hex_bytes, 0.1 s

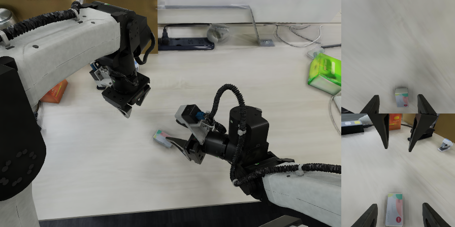R 37 460 231, -80 38 47, 48 -7 88, 53. L -80 456 294, 5 100 -6, 56 2 83, 46. Camera 543, 5 85 52, 100 -5 0

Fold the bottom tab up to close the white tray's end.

done
